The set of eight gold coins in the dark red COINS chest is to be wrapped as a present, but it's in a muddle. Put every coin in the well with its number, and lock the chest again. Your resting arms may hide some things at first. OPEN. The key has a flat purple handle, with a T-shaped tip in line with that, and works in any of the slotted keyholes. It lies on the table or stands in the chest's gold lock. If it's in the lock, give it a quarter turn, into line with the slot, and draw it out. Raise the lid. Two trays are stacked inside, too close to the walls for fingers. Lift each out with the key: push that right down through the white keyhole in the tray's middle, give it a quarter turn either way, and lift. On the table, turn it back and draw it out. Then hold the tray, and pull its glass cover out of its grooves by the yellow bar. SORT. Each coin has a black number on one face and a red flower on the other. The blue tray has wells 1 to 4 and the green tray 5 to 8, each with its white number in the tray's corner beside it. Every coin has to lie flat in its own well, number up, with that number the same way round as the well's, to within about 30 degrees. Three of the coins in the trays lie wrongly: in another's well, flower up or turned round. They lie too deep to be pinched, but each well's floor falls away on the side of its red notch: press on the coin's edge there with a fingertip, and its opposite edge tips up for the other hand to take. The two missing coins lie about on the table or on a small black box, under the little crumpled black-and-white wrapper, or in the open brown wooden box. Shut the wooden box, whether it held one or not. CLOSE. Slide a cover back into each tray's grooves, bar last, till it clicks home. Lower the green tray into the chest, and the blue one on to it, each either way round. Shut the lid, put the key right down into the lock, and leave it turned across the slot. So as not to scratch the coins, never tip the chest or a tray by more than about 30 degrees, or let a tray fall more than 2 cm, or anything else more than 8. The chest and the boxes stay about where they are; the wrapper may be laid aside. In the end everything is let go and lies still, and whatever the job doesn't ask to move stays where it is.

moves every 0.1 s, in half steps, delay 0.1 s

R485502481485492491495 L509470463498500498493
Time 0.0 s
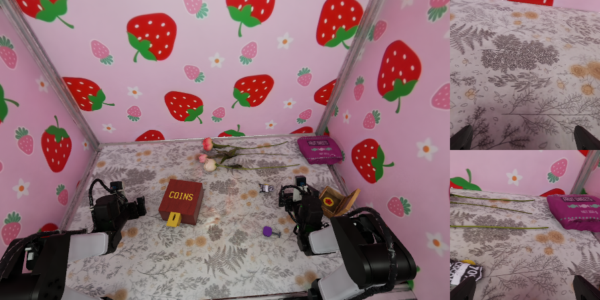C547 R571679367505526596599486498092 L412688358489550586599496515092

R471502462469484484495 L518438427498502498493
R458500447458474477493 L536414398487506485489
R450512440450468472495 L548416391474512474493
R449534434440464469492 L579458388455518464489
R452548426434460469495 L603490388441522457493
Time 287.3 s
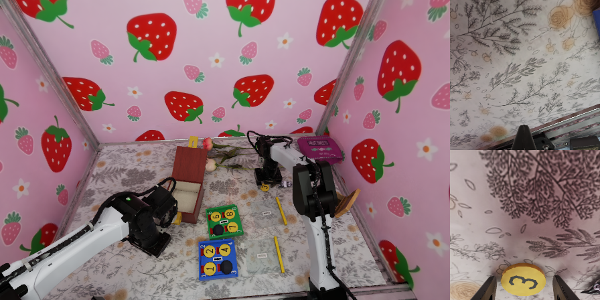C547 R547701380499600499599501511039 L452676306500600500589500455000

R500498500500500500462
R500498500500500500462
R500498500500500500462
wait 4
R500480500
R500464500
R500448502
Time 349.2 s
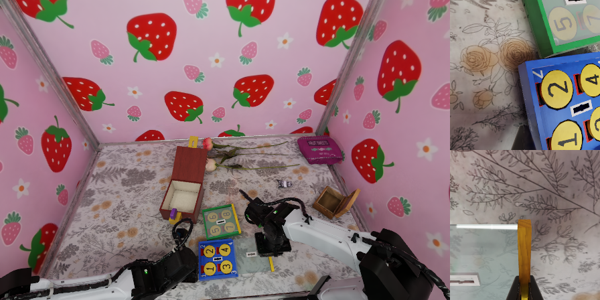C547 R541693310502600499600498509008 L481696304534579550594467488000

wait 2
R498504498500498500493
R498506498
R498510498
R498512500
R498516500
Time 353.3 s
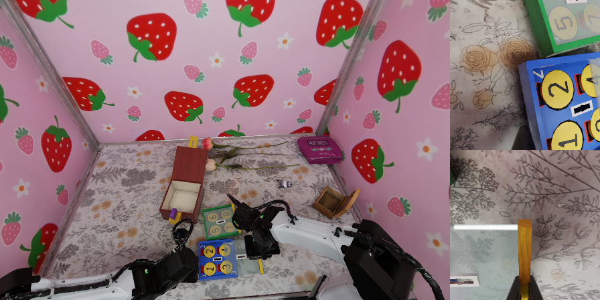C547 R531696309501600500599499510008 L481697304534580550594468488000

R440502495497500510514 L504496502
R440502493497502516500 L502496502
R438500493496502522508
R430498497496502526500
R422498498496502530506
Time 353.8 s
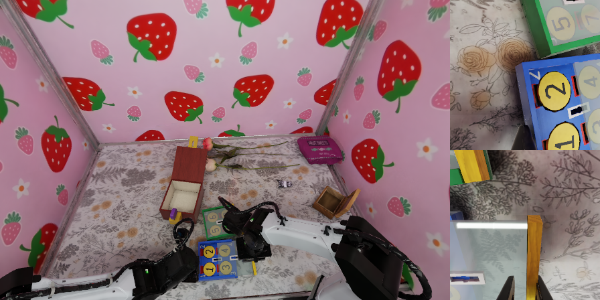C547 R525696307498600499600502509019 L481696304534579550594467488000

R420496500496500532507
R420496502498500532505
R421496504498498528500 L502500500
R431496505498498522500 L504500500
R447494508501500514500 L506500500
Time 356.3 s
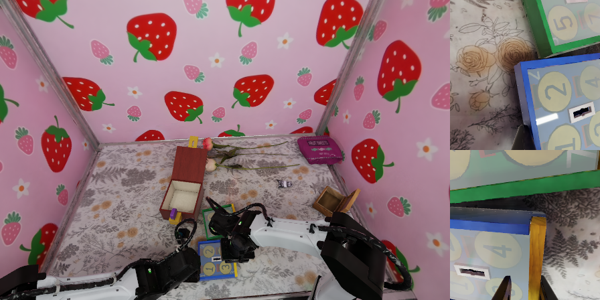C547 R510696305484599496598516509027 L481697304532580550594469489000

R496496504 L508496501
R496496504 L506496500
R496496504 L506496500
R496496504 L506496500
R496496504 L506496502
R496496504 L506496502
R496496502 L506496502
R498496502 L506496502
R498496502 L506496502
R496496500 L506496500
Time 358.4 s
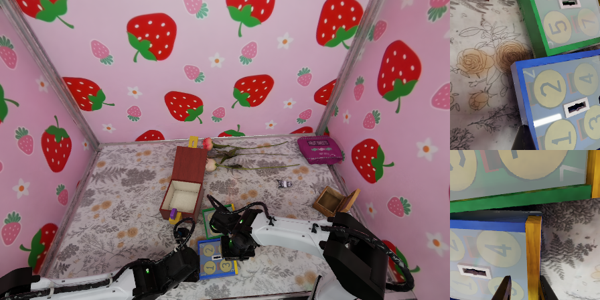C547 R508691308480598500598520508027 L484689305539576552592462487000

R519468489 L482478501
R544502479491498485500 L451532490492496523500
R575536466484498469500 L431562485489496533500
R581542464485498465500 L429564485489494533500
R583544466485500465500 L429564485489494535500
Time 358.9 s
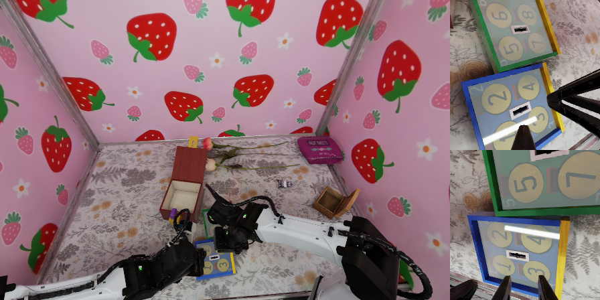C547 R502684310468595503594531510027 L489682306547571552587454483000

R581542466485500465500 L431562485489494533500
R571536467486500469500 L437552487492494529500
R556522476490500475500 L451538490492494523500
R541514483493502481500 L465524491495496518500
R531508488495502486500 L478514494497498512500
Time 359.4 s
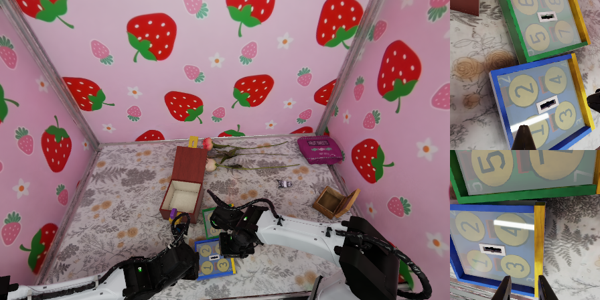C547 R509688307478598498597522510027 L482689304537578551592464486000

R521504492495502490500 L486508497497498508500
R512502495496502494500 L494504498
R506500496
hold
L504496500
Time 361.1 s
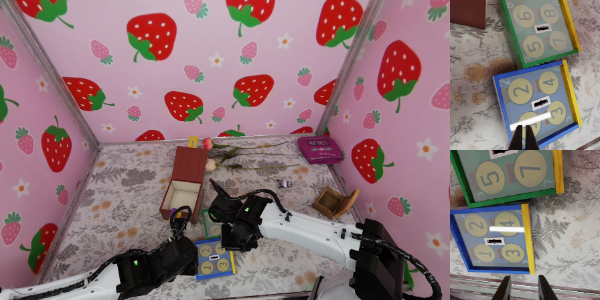C547 R518673311489599511599511496027 L483672307535579550593466489006

R697498541536554449500 L466442495465510535506
R697506547544554451500 L447472512461512539508
R691502553550552456500 L438492527459516537505
R684496556555550460500 L431512539459518535507
R682492560559548462500 L439520541460520531505
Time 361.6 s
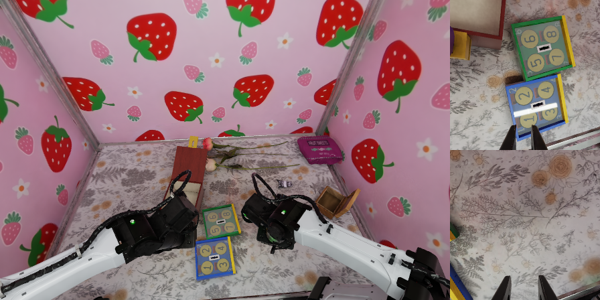C547 R551675318519593530593492465027 L476663317521591537598480494017

R676490564563544465500 L446520544460524527507
R671486567567538465500 L450516546460524525505
R667482571569532467505 L450512548462522521507
R663478575571528467505 L450512548460522521505
R658472580575524468500 L451526538460520521507
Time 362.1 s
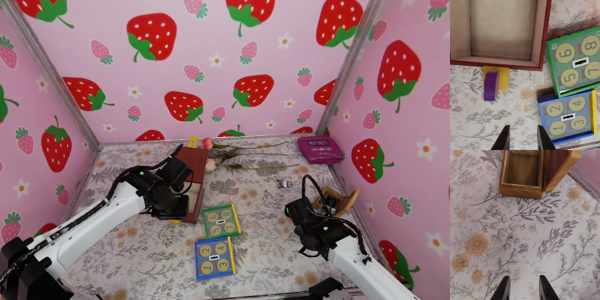C547 R591677326550571550572499430031 L465664335507598517599495491029

R654466588577518468500 L456540531458520521505
R598456580562504475500 L470538502467516516500
R543448571546490481500 L481524485475514508500
R503442562535482485500 L490508475484510503500
R495456544525486490500 L494502479488506501500
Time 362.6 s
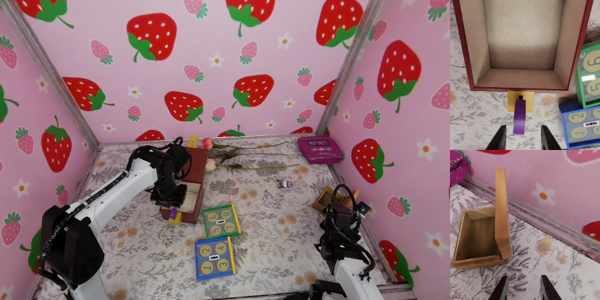C547 R607676334561552560566509425031 L461669339500600505599501485032

R496470528517490493500 L495502484490504499500
R496480520512494495500 L497502486490502499500
R497484516510494497500 L499504488492502499500
R497488512508496497500 L501504492494500500500
R497490508506498498500 L500504494
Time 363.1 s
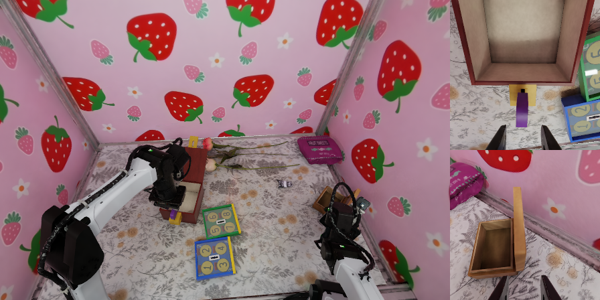C547 R607674336560549564568510428031 L460668337499600502599501483032

R500492506 L500504498
R500494504 L500504500
hold
hold
hold
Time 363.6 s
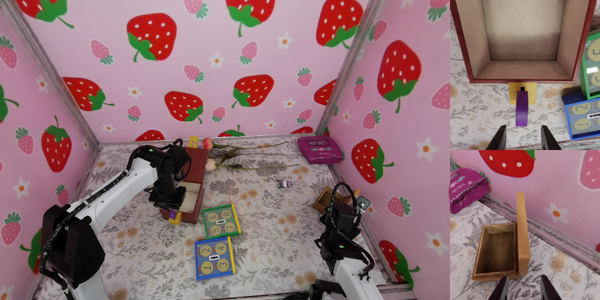C547 R607673337560547565569511428031 L460669337499600500599501484032

hold
L500516502
L500530502
L498540502
L498534500
L500528502
L502526504
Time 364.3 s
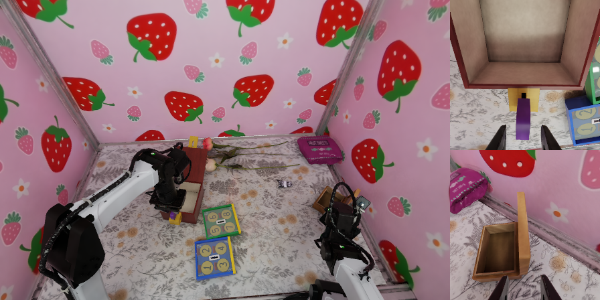C547 R607673337560547565569511428031 L460673337499600500599501484032

L500528500
L500528500
L500528500
L500528500
L498524500
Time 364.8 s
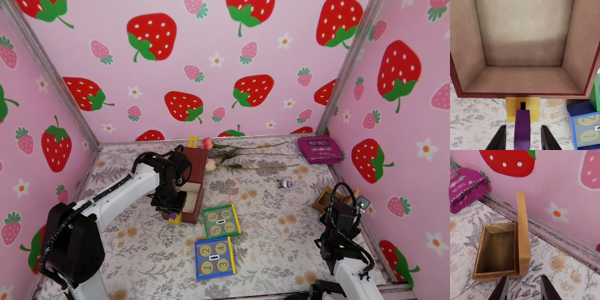C547 R607673337560547565569511428031 L460677337499600500599501484032

L498518500
L500514500
L500512500
L498512498
L498510496
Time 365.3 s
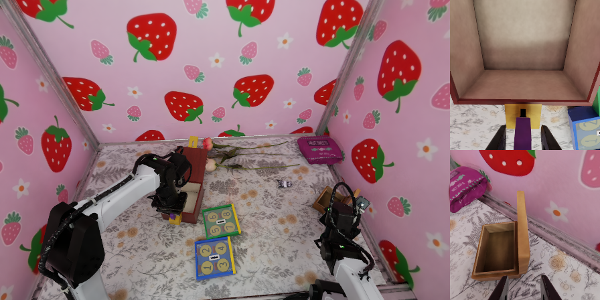C547 R607674337560547565569511428031 L460678337500600501599501484032

L500506498
hold
hold
L500500500500500500468
L500500500500500500468
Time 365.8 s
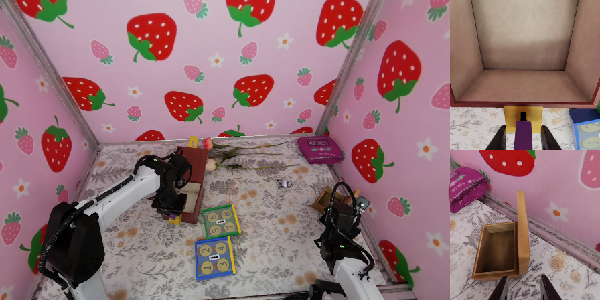C547 R607673337560547565569511428031 L460679337499600501599501484013

L500498500500500500487
L500498500500500500490
L500500498500500500490
L500500498500500500490
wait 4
L500490500
L500480500
L500470500
L500462500
L502466502
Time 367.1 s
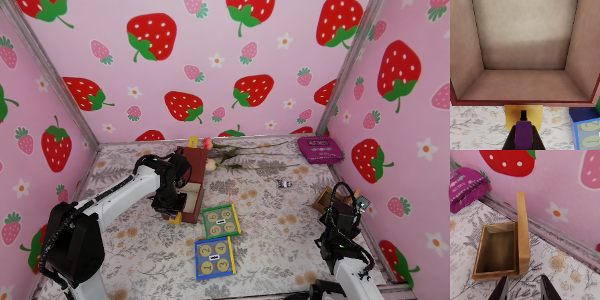C547 R607673337560547565569511428031 L460677337499600501599501484012

L500474500
L500480500
L500482502
L502482502
L502482502
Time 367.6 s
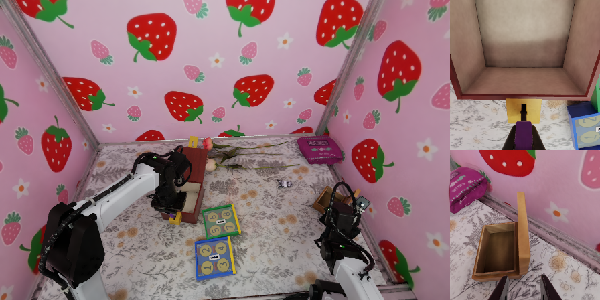C547 R607673337560547565569511428031 L460676337499600500599501484012

L502486502
L500490500
L500494500
L500496500
L502496502
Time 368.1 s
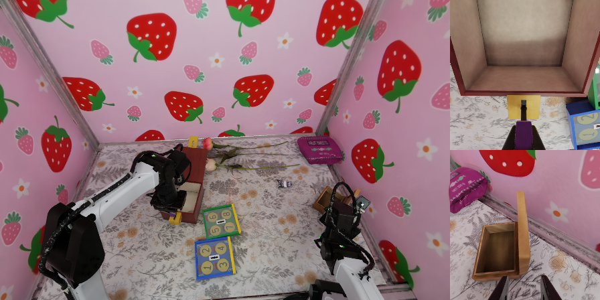C547 R607673337560547565569511428031 L460675337499600501599501484012

L502496502
L502496502
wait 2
L500480500
L500462500
L500434500
L498420496
L495444490
L493478483492500503490
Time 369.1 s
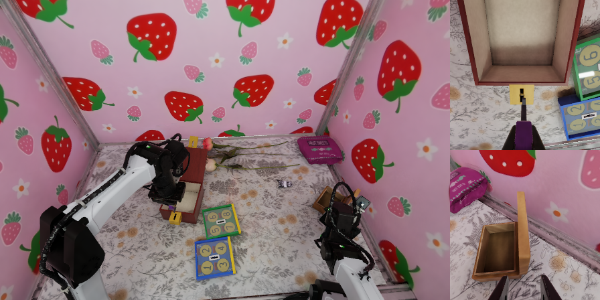C547 R607673337560547565569511428031 L461662340502600506599499484012

L491508481488500505490
L495512488490500503490
L496512494494500504490
L498512498
L498510498
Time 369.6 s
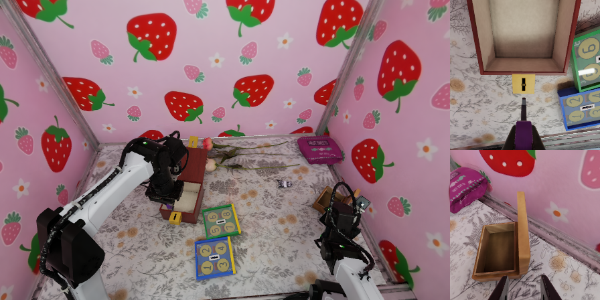C547 R607673337560547565569511428032 L460661337500600502599500484012

L500510500
L500510500
L500510500
L500508500
hold
hold
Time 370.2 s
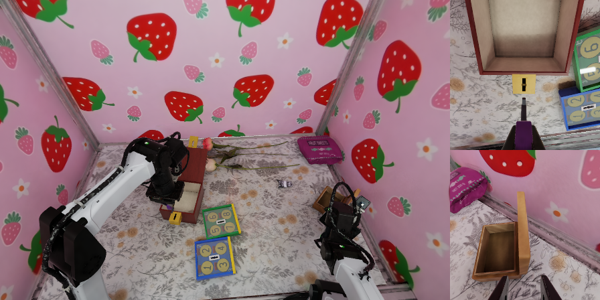C547 R607673337560547565569511428032 L460662337500600501599500484012

hold
R511508513 L540512501500510500490
R524516524 L582520502500518500490
R533520537 L616526507500554500490
R537520543 L631524512502584496490
R517500541503488490500 L623524513504604494490
R501480538499482482500 L618526511504616494490
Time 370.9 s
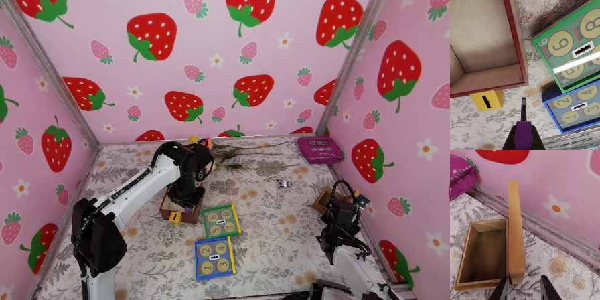C547 R612680341560551561568507427032 L482670338499600498584500446012

R487472537492476473500 L612540511504624496490
R481478535481474466500 L610552510504628496490
R474490530471470460500 L588574509504610496490
R476496528465470455500 L567588511504594494490
R478502526461470453500 L541560513506562494490
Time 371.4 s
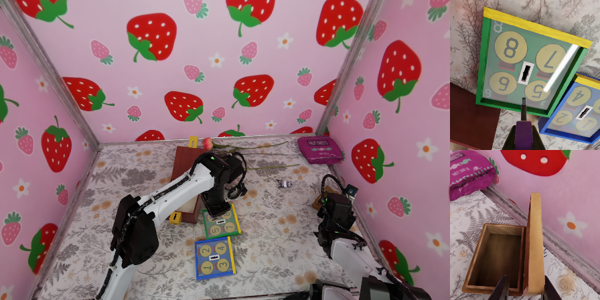C547 R607679347558549565579484441032 L499684337498600497532497405012

R478504526460470451500 L525532514506536494490
R480506525460470449500 L519506513506518494490
R480510523458468447500 L511498511506510494490
R484512521460470447500 L507496509504506496490
R484514521460470449500 L508496507504504496490
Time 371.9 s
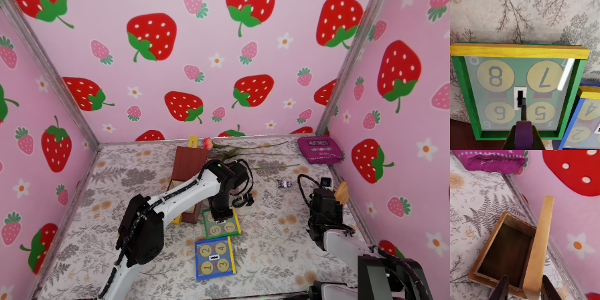C547 R601683352558550565580449468032 L501687338500600498522498402012

R488512519464472451500 L506496504
R491512517465472453500 L504496502
R495510512469476458500 L502496502
R495510510471478462500
R494502502482484473500
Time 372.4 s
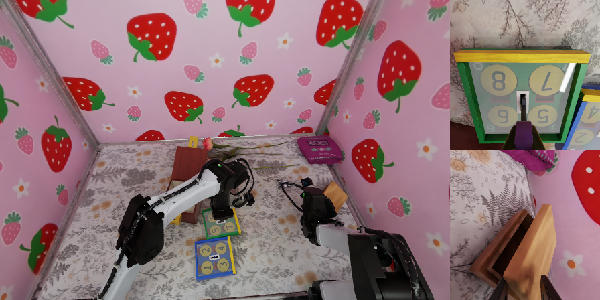C547 R599686354559549564568427494032 L501687339501600499521499402012

R490498493491490481500
R489496485497496490500
R488500477498498494500
R488502469
R489510463494502496500
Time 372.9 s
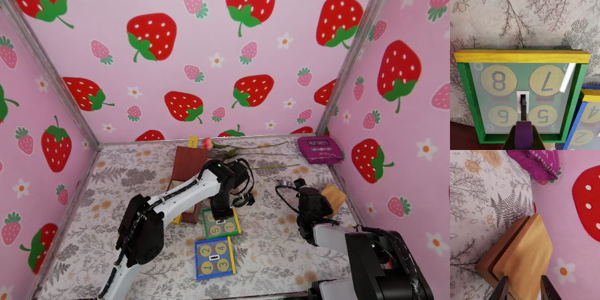C547 R596684355558546567564423497032 L501687339501600499521499402012

R487498457494504498500
R484484451492506497500
R484472445494506498500
R484470445492506497500
R495486458490508497500
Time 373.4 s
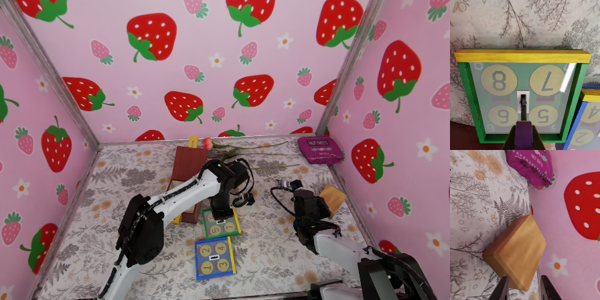C547 R590678349557545569564423497032 L501687339501600499521499402012

R504500468488508497500
R512514475488508497500
R512516481490506497500
R509510487494504500500
R507508488
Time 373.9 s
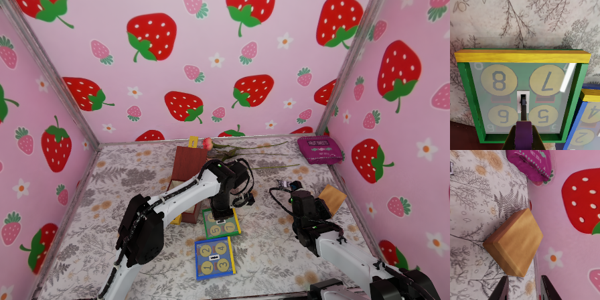C547 R590677347559547566563423499032 L501687339501600499521499402012

R507506490
R507502492
R504500494
R502500496
R502502498
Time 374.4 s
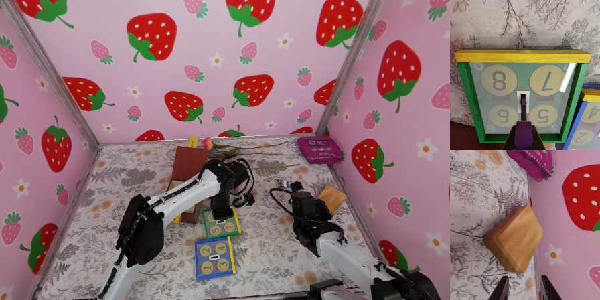C547 R590677346559547565563423498032 L501687339501600499521499402012

R502504498
hold
hold
hold
hold
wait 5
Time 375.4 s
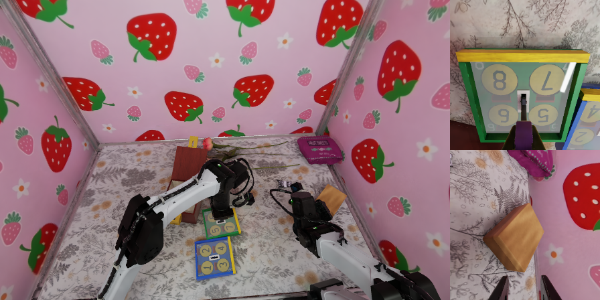C547 R590678345560548565563423499032 L501686339501600499521499402012

hold
L502500504
L505500508502500496490
L505502508
L505502508
L506504506
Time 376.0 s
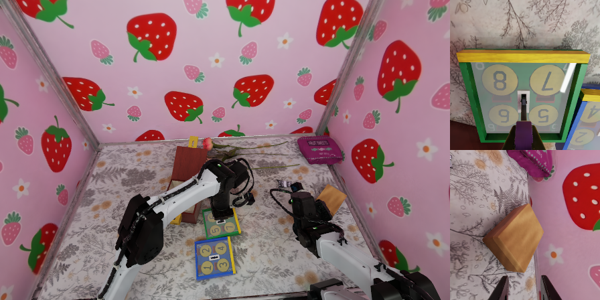C547 R590677346560547565563423498032 L501686339501600500521499402012

L504508506500500500490
L504510504
L502512504
L502516504
L502520504498500502490
L502520504
L502518504
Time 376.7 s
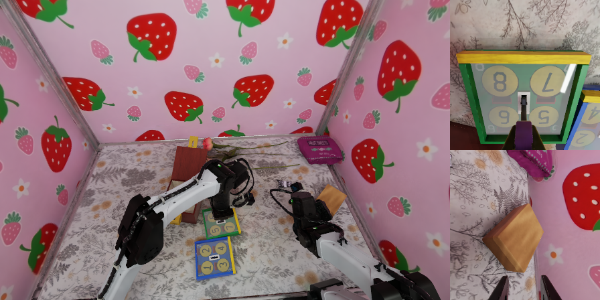C547 R590677346560547565563422499032 L501687339501600500521499402012

L502518504
L504518504
L504518504
L502518504
L502518504
L504518504
L502516504
L502510504
L502500504
L502496502
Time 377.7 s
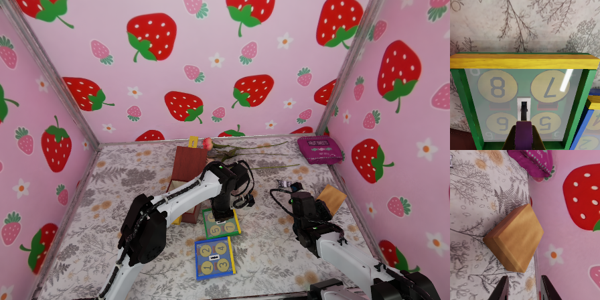C547 R590678346559547565563423499032 L501690339500600498521498402012

L504494502
L502494502
L502494502
L502496502
L504496502
L502496502
L502498502
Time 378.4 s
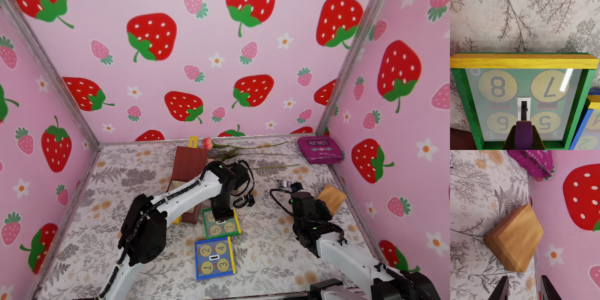C547 R590678346559547565563423499032 L502689339500600498521498402012

hold
L502504500
L502510500
L500514500
L500520498
L498524498
L498522498
L498514498
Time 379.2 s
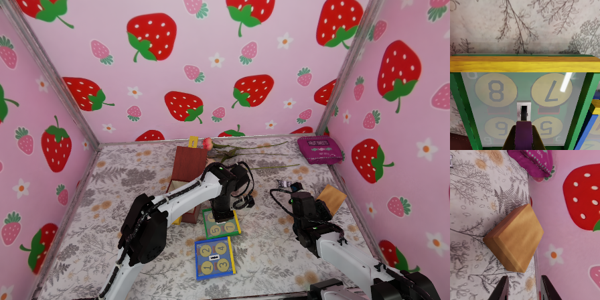C547 R590678346559547565563423499032 L501692339500600498521498402012

L498506498
L498508498
L498508498
L498506498
L498506498
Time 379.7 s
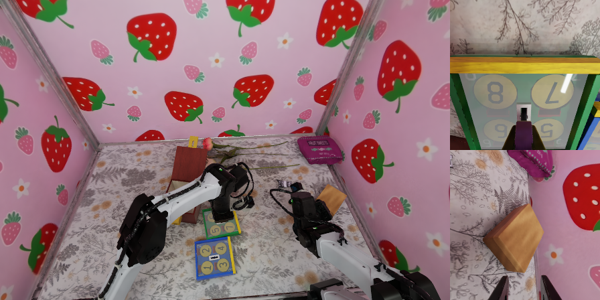C547 R590678346559547565563423499032 L501692339501600499521499402012

L498506498
L498506498
L498506498
L500506498
L500506498
L498506498
L498506498
L498506500
L500506498500454500490
L500506498500410500490
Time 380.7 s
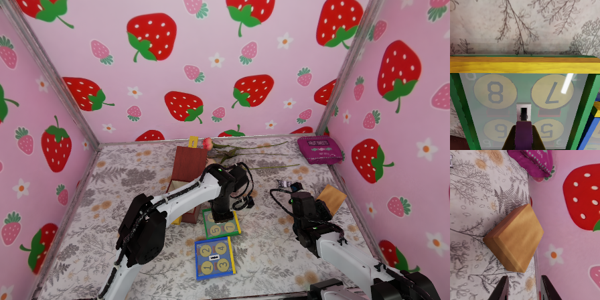C547 R590678346559547565563423499032 L501692339501600500529500404012

L500506498498372500490
L498506500498350500490
L498506498498340500490
L500506498498336500490
L500506496496334500490
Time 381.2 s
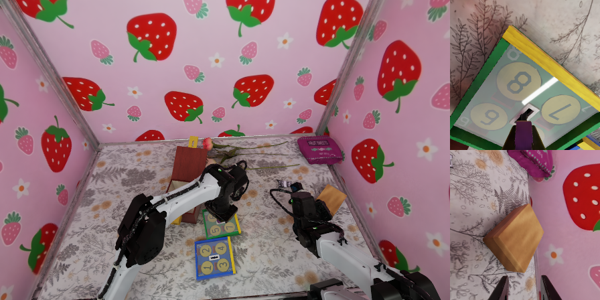C547 R590678346559547565563423499032 L501692339500600502587501450012

L500506496496332500490
L502506496496376500490
L502506496496422500490
L502496498496458500490
L502484498496476500490
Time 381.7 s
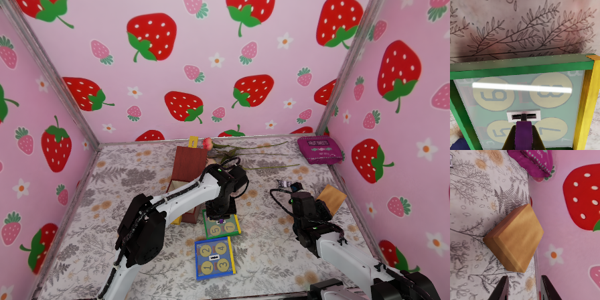C547 R590678346559547565563423499032 L500692339498600502599502515012

L502472498496486500490
L502462498498492500490
L502462498
L500468498
L498470498
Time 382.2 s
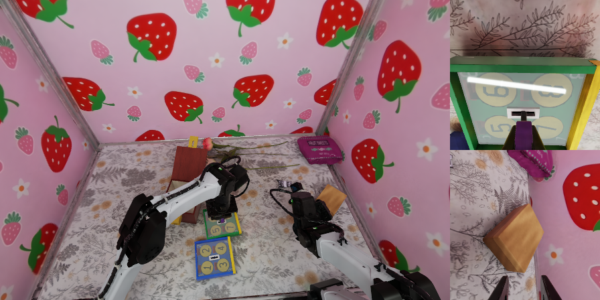C547 R590678346559547565563423499032 L501691339498600501598501519012

L498470498
L500470498
L500470498
L498472498
L494476496
L492482493
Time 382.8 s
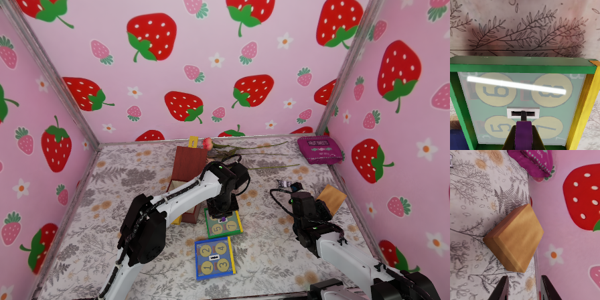C547 R590678346559547565563423499032 L502689340499600501598501520012

L494486496
L498486500
L500488500
L500488500
L500488502
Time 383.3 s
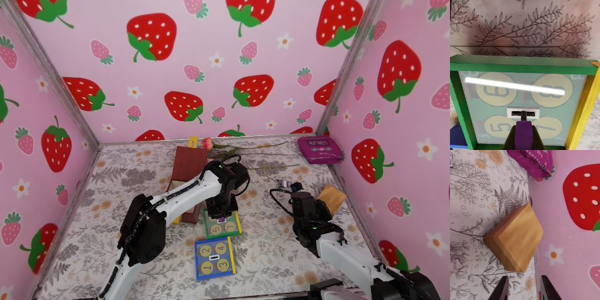C547 R590678346559547565563423499032 L501688339498600500598502520012

L500490502
L500490502
L502490500
L500490502
L500492502
L500496502
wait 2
L502504502
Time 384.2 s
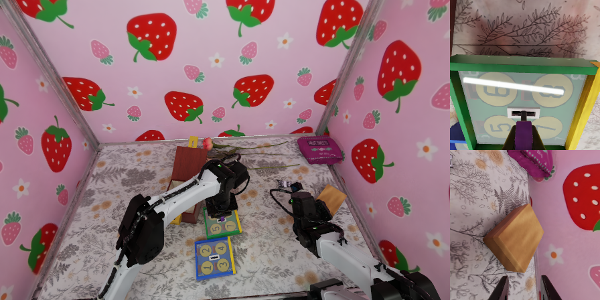C547 R590678346559547565563423499032 L501687339499600501598501520012

L502504502
L502504502
hold
L502504502
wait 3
L504486502
L510466505
L512452507
L506456502496500504490
L495474492493500508490
L487486483491500509490
